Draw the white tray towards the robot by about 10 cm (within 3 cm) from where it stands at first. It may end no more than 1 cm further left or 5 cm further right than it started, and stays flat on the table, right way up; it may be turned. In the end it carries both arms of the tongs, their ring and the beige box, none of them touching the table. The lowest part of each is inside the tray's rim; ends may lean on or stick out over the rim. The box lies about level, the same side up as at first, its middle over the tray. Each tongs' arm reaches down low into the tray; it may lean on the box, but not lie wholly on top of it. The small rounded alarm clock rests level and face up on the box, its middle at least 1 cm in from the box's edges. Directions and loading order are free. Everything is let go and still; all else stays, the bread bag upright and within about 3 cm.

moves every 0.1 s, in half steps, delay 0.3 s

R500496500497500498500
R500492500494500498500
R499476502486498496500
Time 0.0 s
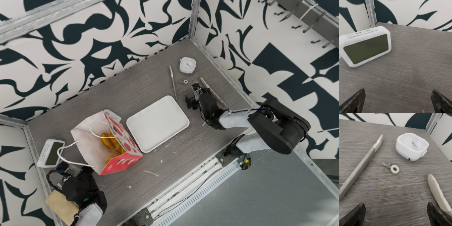C571 R533677342472546584589480541092 L388673251435540564569498572092

R494456506482498495500
R500442507473498495500
R509450501461498490500
R535480494449498484489
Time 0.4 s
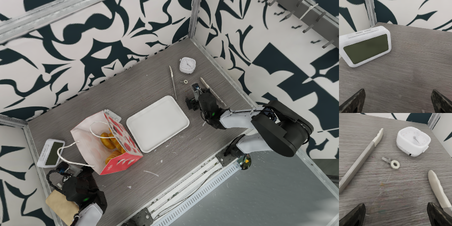C571 R533676342473551582588479542092 L388673251435540564569498572092

R551504490442496480489
R566526485438494478484
R566530482437492479489
R561532482439490480484
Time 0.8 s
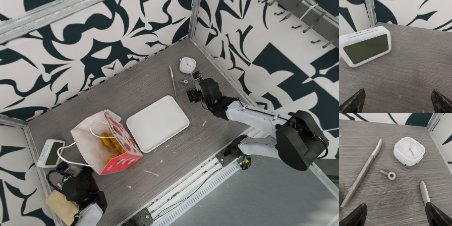C571 R536666347476564573588483544081 L388673251435540564569498572092

R557532481438488482489
R557528481440486483484
R552524481443486485489
R537518476455488488494
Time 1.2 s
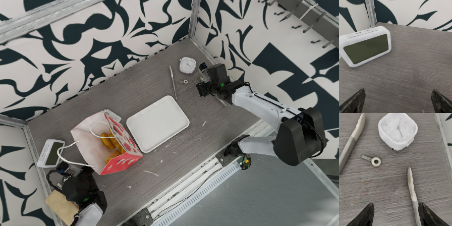C571 R547668348483583554587487547061 L388673251435540564569498572092

R530516472460488492490
R527512472463490491490
R528508482467492493495
R524506484473494495500
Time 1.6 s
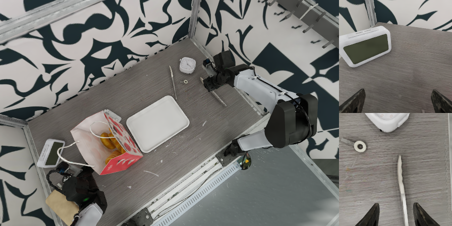C571 R555671349488593535585491552046 L388673251435540564569498572092

R520506480474494496494
R517506480476496497494
R517506485476496497500
R514504485478496498500
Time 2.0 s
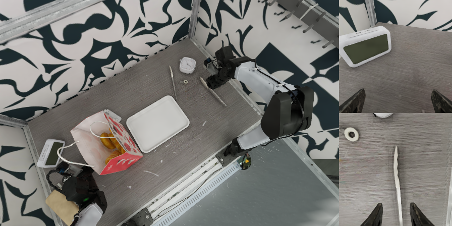C571 R559671349491597524584494554039 L388673251435540564569498572092

R512504484479496499500
R512504481481496500500
R507502481484498499500
R505502482486498500500
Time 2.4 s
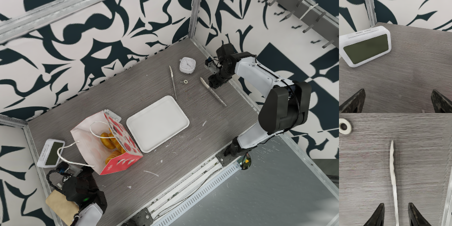C571 R561672349493598518583496555036 L388673251435540564569498572092

R501502484488498500500
R500502486490498501500
R501502487492498502500
R501500487492498502500
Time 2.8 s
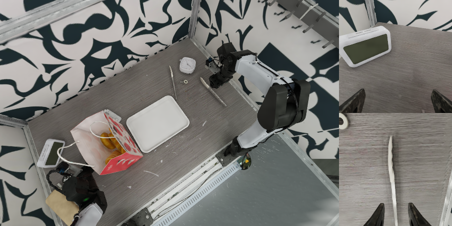C571 R562672349494599515583497556036 L388673251435540564569498572092

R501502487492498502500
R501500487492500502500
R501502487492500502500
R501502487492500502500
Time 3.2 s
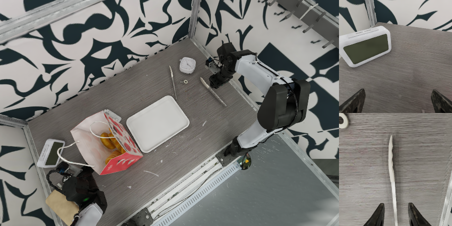C571 R562672349494599515583497556036 L388673251435540564569498572092

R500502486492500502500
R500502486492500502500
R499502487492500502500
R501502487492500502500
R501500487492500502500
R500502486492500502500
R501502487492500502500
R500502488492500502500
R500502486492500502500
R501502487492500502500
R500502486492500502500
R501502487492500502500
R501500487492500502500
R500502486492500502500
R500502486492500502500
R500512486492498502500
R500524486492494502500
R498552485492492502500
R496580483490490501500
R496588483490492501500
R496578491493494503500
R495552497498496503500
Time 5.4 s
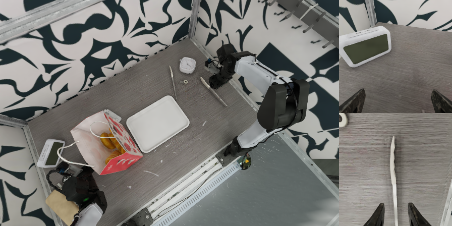C571 R562677348494599514581497558036 L388673251435540564569498572092

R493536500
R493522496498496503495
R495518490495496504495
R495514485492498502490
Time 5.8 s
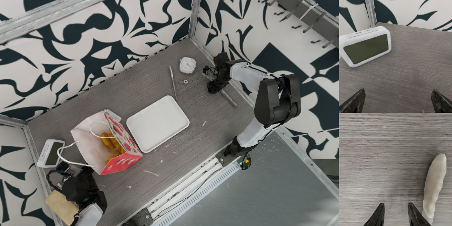C571 R562686348494599513581497559036 L388673251435540564569498572092

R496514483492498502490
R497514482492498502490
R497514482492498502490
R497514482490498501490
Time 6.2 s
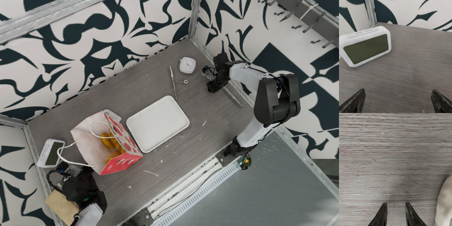C571 R562687349493599514580497559023 L388673251435540564569498572092

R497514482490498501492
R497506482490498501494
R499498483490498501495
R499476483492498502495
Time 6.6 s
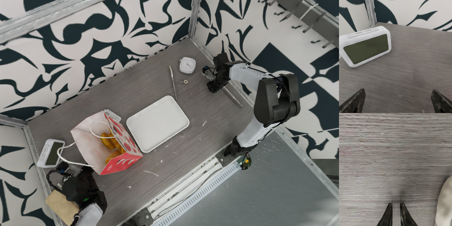C571 R562687349493599515580497559009 L388673251435540564569498572092

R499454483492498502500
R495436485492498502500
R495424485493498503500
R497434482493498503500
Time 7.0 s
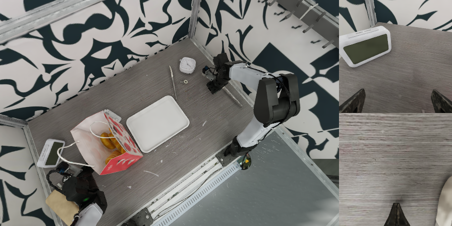C571 R562686348494599513580497560000 L388673251435540564569498572092

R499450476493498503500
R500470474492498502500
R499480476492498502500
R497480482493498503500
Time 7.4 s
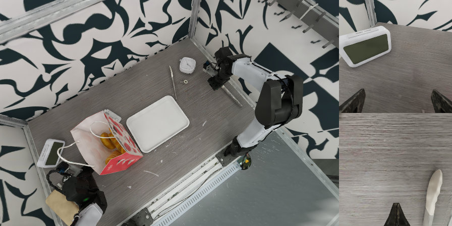C571 R562678350493599514580497560000 L388673251435540564569498572092

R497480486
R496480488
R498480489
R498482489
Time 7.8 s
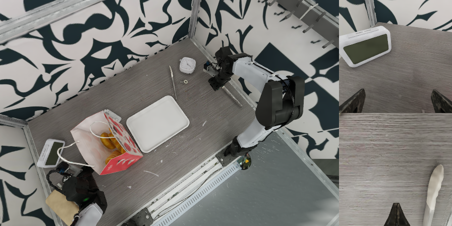C571 R562678348494599511580498560000 L388673251435540564569498572092

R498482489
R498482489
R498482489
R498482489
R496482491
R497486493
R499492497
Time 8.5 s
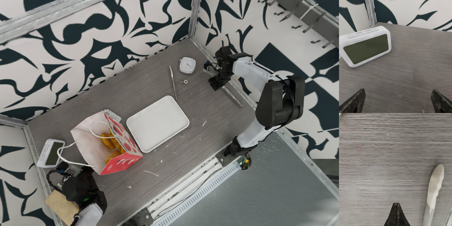C571 R562677347493599510580499560000 L388673251435540564569498572092

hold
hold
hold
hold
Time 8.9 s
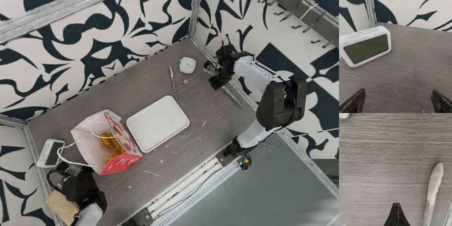C571 R562675347492599510580500560000 L388673251435540564569498572092

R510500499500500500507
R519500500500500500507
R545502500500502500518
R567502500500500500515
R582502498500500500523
